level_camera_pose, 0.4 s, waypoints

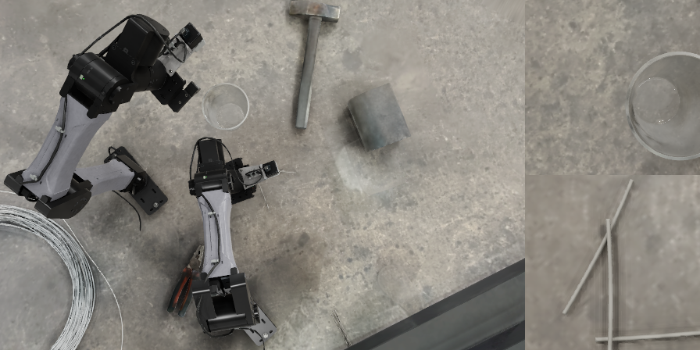R -26 1061 41, 48 87 11, 31 -5 -95, 15. L -170 822 250, 34 89 30, 65 0 -76, 92. Camera 1134, 0 100 5, 100 0 0
R494765260548587511531495405015 L458705312534589530565500424092

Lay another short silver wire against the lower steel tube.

R501778263547587514531499405016
